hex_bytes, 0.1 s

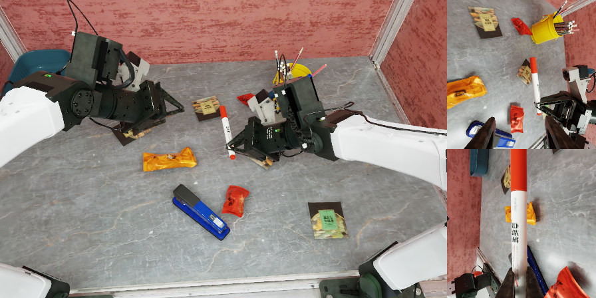R 22 563 420, -77 60 24, 64 76 15, 13. L -111 485 446, 61 66 43, 75 -66 -5, 54. Camera 697, 0 81 59, 100 0 0

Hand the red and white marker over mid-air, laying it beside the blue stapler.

7DF7D183B812811829FFF7F480D82C7EB7D87EA764
